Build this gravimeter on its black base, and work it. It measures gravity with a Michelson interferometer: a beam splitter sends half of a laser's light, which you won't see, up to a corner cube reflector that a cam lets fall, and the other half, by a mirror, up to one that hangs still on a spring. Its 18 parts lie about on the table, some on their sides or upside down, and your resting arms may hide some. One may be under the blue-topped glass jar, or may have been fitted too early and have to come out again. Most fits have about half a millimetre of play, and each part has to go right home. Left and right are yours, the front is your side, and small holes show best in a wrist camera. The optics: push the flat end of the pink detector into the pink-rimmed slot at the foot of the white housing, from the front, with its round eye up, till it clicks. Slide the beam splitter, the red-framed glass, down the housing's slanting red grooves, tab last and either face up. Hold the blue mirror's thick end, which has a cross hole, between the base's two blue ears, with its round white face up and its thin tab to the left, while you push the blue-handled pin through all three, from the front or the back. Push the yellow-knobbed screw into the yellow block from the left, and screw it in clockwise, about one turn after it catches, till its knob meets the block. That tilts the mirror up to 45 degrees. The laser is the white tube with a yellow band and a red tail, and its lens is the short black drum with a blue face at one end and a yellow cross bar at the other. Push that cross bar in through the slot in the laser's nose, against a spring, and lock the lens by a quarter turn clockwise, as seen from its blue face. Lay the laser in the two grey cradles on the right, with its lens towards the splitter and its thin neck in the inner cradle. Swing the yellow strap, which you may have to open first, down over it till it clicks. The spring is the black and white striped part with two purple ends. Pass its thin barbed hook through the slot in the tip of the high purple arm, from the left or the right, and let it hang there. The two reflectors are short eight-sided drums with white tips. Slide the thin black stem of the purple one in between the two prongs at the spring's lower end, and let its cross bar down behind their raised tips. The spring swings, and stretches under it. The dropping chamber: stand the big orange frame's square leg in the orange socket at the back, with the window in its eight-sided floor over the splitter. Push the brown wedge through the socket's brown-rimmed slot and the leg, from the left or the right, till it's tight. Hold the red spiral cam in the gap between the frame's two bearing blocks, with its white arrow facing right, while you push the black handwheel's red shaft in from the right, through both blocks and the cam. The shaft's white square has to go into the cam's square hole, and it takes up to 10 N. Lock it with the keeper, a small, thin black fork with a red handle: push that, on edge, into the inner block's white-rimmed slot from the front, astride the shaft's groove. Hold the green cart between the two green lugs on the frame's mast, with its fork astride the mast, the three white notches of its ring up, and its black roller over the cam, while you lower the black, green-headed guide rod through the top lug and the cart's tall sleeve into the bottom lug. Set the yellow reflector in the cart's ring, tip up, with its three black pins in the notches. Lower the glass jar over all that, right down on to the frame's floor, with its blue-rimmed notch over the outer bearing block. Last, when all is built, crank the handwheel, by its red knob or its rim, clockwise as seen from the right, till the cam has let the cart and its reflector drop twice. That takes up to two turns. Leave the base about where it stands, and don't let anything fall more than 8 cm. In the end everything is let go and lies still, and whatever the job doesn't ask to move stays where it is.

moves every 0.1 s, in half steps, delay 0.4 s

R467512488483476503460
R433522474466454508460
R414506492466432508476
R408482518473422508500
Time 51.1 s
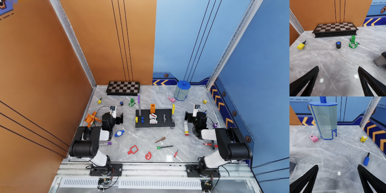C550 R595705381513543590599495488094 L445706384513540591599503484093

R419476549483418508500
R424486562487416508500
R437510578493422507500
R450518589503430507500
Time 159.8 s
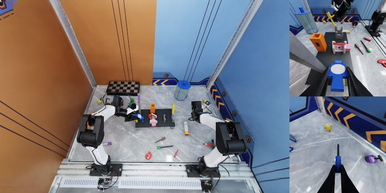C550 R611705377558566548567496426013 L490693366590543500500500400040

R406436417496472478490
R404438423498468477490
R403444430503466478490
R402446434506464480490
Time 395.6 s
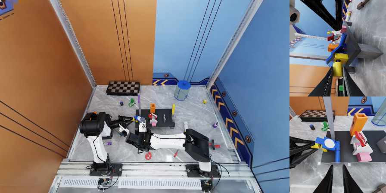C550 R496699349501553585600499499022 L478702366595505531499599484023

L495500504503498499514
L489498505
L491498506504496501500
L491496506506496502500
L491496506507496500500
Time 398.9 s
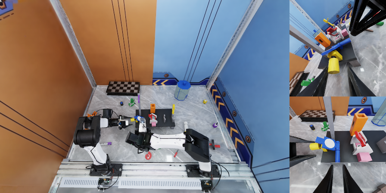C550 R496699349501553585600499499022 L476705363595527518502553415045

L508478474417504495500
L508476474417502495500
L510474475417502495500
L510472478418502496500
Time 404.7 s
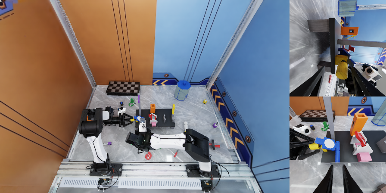C550 R496699349501553585600499499022 L477704366599513507513401505063

L492470509483494489500
L493472507485496490500
L492476504490496491500
L493478503493498493500
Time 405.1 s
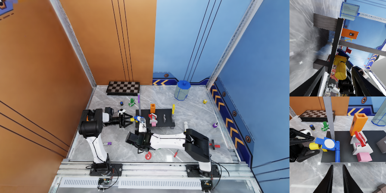C550 R496699349501553585600499499022 L477703366599508509506403525063

L493478503
L492480504505498496500
L493480507508498498500
L493480507510498499500
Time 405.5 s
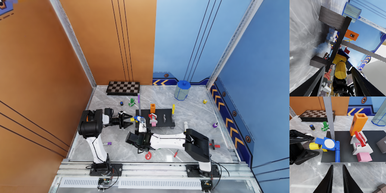C550 R496699349501553585600499499022 L477703365599505509501408539063

L493480507513498499500
L493480507513498499500
L494482506512498501500
L497486505510498499500
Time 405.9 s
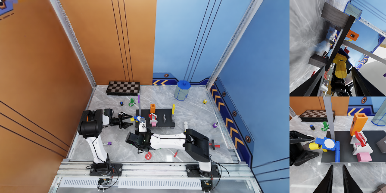C550 R496699349501553585600499499022 L477703365600504509500410543064

L499492502507500500500
hold
hold
hold
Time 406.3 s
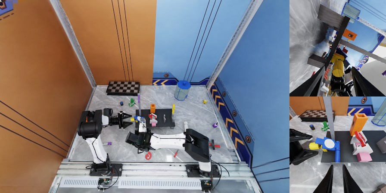C550 R496699349501553585600499499022 L476701365599503510499408540064

L503504495496500499494
L507506490493502500494
L507506490493502500488
L509502494496504499488
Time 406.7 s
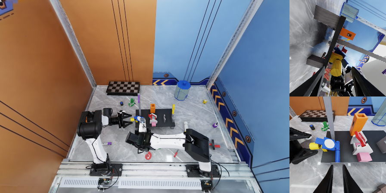C550 R496699349501553585600499499022 L476700366599503510499407537064

L512502496498506499488
L514500500500506500488
L515498503504506501491
L516498506504508501500
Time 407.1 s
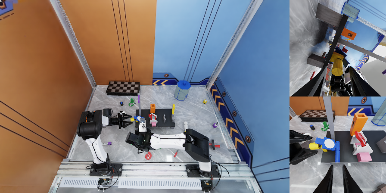C550 R496699349501553585600499499022 L476701365599503510499408539052

L514500505504506501500
L512502503503506499500
L510506499
L510506499
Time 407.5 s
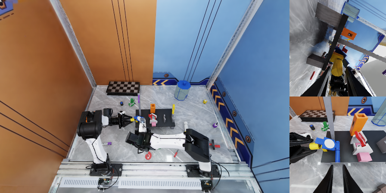C550 R496699349501553585600499499022 L477701365600503509499408539037

L510506499
L510506499
L507508497
L504508498
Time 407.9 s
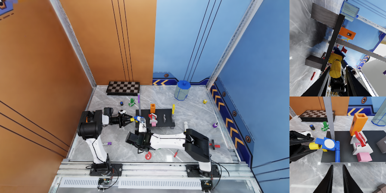C550 R496699349501553585600499499022 L477700366600503509500407536037

L501504498
hold
hold
hold
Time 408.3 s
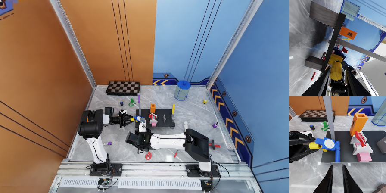C550 R496699349501553585600499499022 L478701366600503507500407537037

hold
hold
L500498500498500499494
L501498498498500499494
